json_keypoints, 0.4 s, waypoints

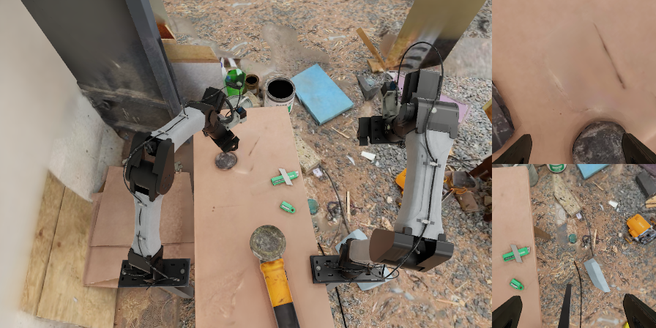R 277 -340 311, 46 0 -89, -1 -100 -1, 92. L 440 68 61, 19 -32 -93, -81 -59 3, 82. Camera -167 -8 967, 49 1 -87, -2 -100 -2
{"right": {"points": [221.8, -339.7, 417.9, 277.3, -283.5, 311.5, 276.2, -395.7, 310.9]}, "left": {"points": [416.6, 106.3, 171.7, 398.7, 37.8, 62.3, 481.3, 97.5, 58.9]}}

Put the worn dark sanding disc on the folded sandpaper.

{"right": {"points": [221.8, -339.6, 418.0, 277.4, -283.4, 311.7, 276.3, -395.6, 311.0]}, "left": {"points": [383.3, 120.7, 181.2, 362.1, 49.4, 71.6, 456.3, 110.2, 71.1]}}
